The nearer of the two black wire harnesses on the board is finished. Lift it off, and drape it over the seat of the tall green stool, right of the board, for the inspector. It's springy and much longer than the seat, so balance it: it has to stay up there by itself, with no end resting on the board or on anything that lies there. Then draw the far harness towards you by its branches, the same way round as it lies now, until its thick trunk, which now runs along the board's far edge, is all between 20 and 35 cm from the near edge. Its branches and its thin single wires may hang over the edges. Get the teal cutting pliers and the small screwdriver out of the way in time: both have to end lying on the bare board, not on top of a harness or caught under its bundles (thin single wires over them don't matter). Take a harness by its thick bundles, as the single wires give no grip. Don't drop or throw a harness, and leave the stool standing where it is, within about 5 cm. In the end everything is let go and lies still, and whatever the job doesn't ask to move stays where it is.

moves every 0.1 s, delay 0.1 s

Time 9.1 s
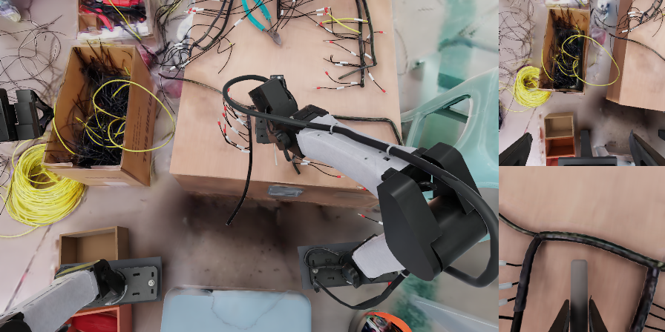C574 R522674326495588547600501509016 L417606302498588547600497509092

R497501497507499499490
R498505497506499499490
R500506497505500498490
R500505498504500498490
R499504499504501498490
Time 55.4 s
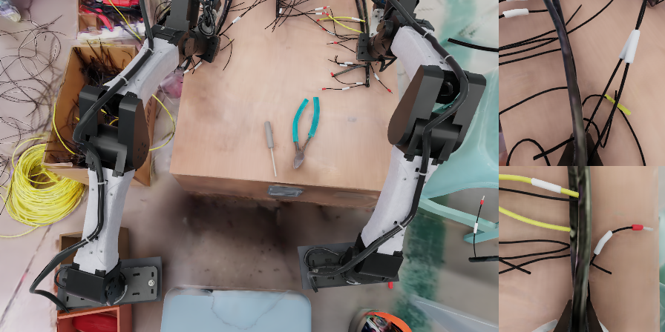C574 R593680388511586549599490495010 L483678394533574559588499453008

hold
hold
hold
hold
hold
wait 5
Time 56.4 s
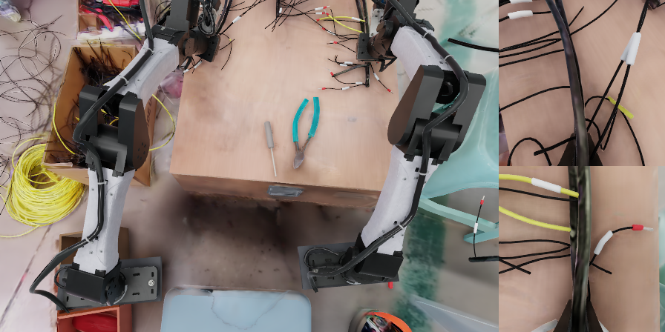C574 R593680388511586549599490495010 L483678394533573560588499453007

R499499488 L499498489
R499497477 L499496479
R498497462 L497492466
R497497449496501501490 L497490460
R498497445496502501490 L499489458
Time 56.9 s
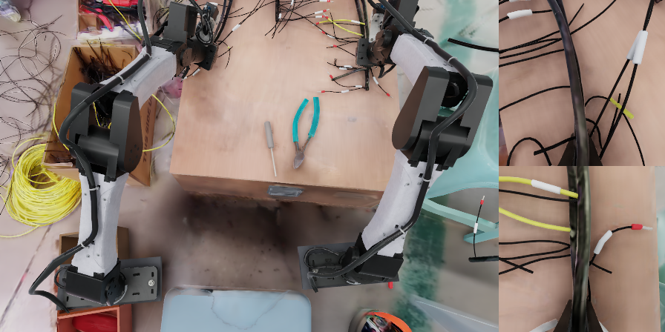C574 R592680382511585551599490495010 L481679386532574559588499453007

R499497445497502501490 L500489458499501500494
R499498446497502501490 L501490459
R499498446497502501490 L501490459
R499498446497502500490 L501490459501501499494
R499498445 L500490459
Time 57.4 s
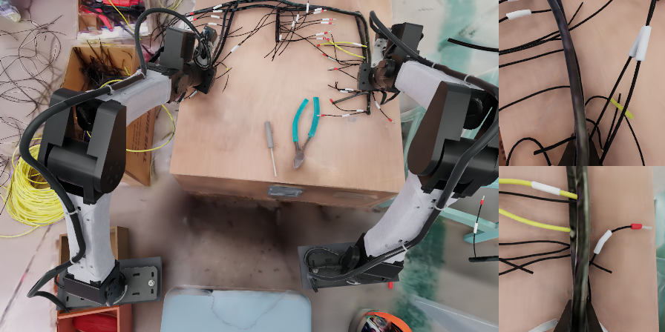C574 R592680363512586550599490493010 L481680368533574558587499451007

R498498446 L500490460
R498498446498501500490 L500490460500501499494
R499498446 L500491460
R498498446498501501490 L500491461
R498499447 L500491461
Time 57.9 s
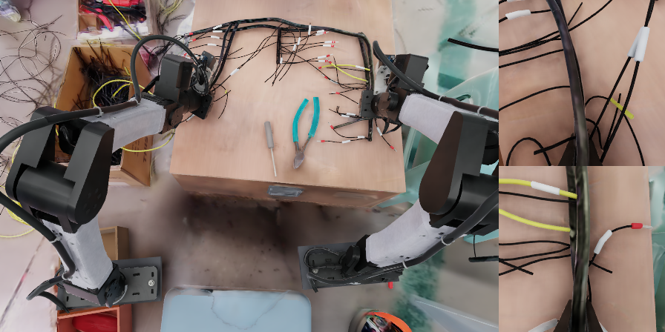C574 R591680344513586549599490491010 L480679351535574557586499449007

R497499448499501500491 L500492461501500499494
R497499448 L499492462
R497499448 L499492462
R497499449499501500491 L499492462500500499494
R497499453 L499493465
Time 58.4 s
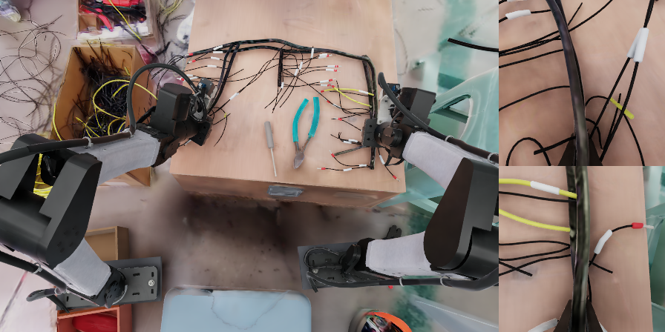C574 R591680325514586549599490489010 L480679334535574557585499448007

R497499465 L499493476
R497499470 L500494480
R497499472 L500494482
R497499472 L499494482
R497500476 L499494485
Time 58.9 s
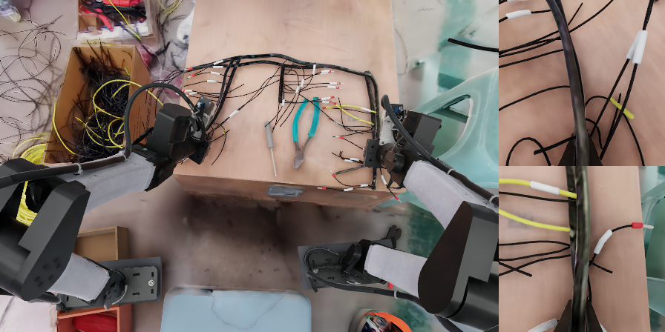C574 R591680313515586549599490488010 L480679324536574556585499447007

R497499480 L499494488501499499494
R497500482 L500495490
R497500483 L500495492
R497500484 L500495492
R497500483500500500491 L500494492
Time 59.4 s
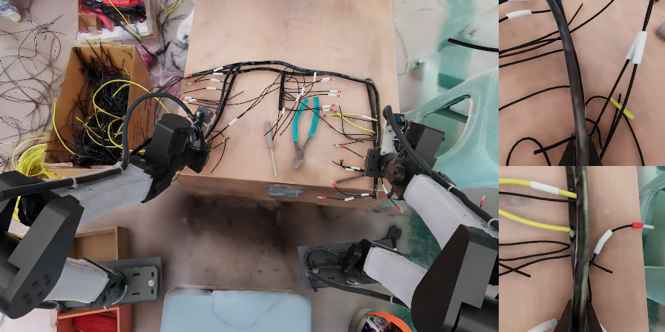C574 R591680309515586549599490488010 L480679319536574556584500446007

R497500484 L500495492
R497500487 L500495495
R498500490 L500495497
R498500492 L501495499
R498500492 L501495499
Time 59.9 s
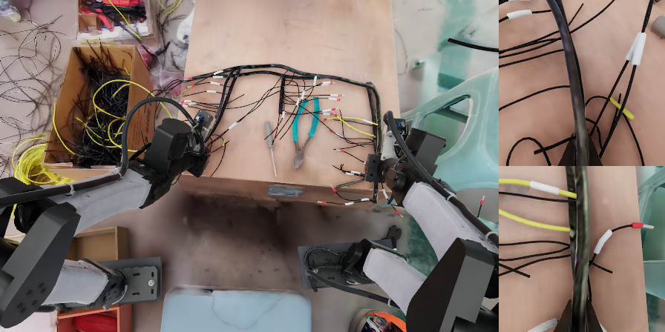C574 R591680307515586549599490487010 L480679318536574556584500446007

R498500493 L500495500
R498500493 L500495500
R498500495 L501495500
R498500497 L501495501
L501496501
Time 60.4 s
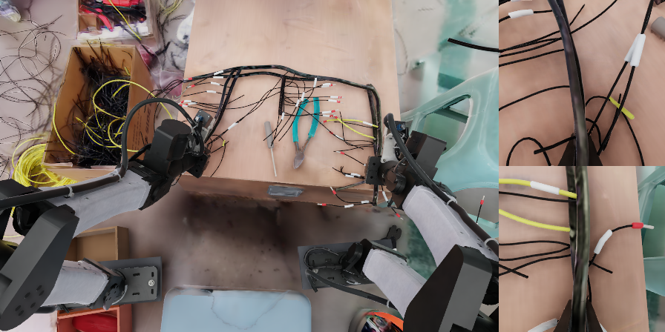C574 R590680305515586549599490487010 L480678317536574557585500447007

L500497501
L501498501
L501498501
L500498501
L500499501
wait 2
R500500500500500500540 L500499501500500500540
R500500500500500500540 L501499501500500500540
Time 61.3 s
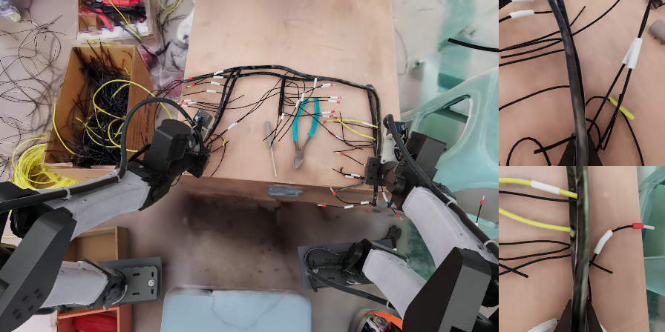C574 R590680304515586548599490488023 L480678317536574557585499448021

R500499501500500501540 L501500501500501500540
R500499501500500501522 L500501501500501500517
R500499501500500501514 L500501501500501500509
hold
hold
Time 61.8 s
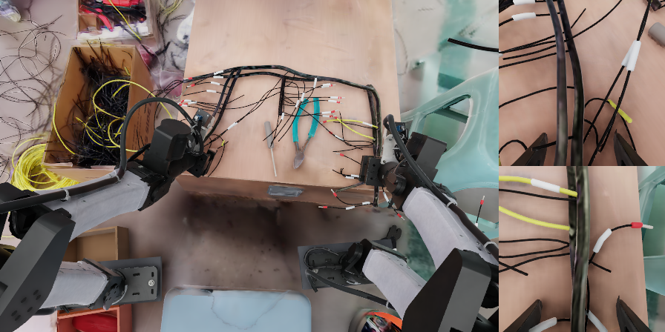C574 R590680304515586548599490488070 L480677317536573558585499448062

hold
hold
R500488501 L497491496
R499476500 L493481493
R499453501503501498500 L487461487
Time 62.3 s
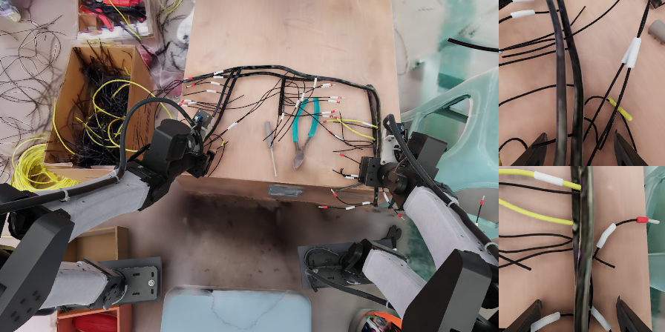C574 R589680301512589543599492489070 L479676316535575556585499447062

R501432508507501497500 L483445485
R502420511509501496500 L481436484504500498500
R501420510508501496500 L481433486504500497500
R501446509507501496500 L489453494504500497500
R503469509506502497500 L497473501504501497500
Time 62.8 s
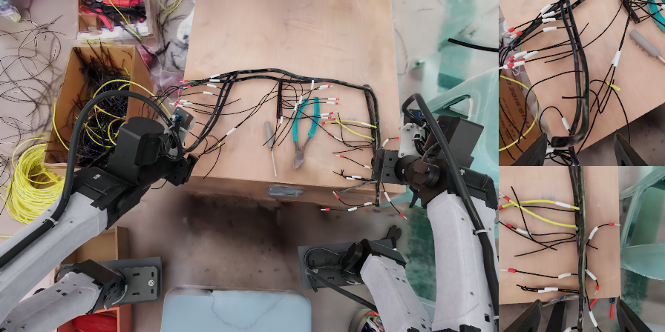C574 R588654301512588546599491490070 L471654308535574558586500449062

R503488505503502498500 L501493501
R503492504503502498500
R504491505503502498500
R504491505503502498500
R503492505503502498500
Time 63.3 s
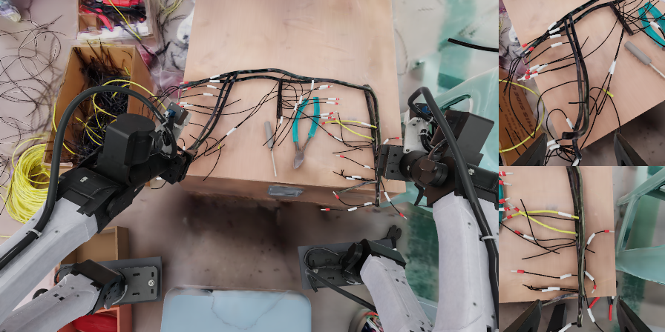C574 R588653301513587547599492489070 L471653308536573558585500448062

R502494503502501498500 L500498501
R502497502 L500498501
R502497502
R501498501
hold
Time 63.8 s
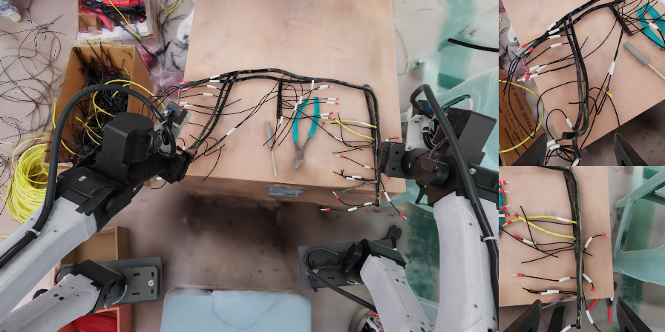C574 R588652302514587548599490488070 L471652308536573558585499447062

hold
hold
hold
hold
hold
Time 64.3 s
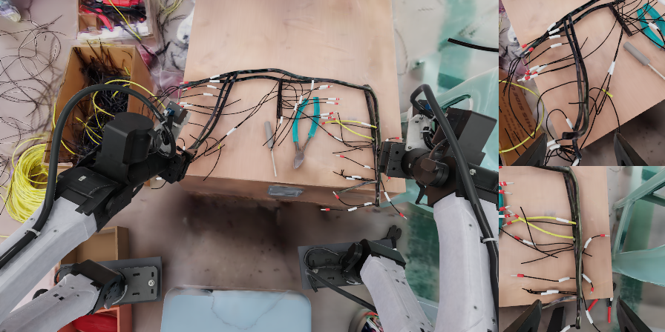C574 R588652302515586548599490488070 L471652308536573558585499447062

hold
hold
hold
hold
hold
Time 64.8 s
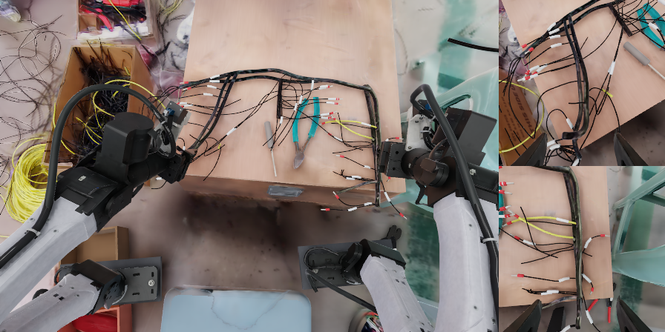C574 R588652302515586548599490488070 L471652308536573558585499447062

hold
hold
hold
hold
hold
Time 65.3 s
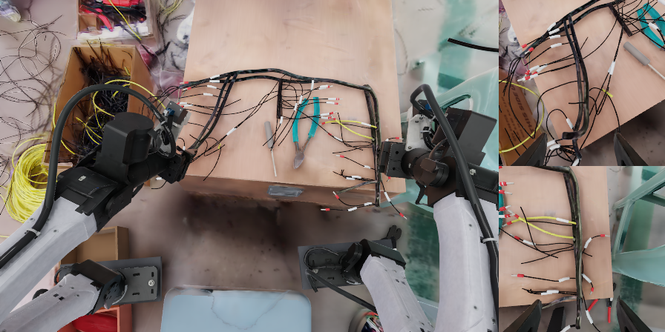C574 R588652302515586548599490488070 L471652308536573558585499447062

done
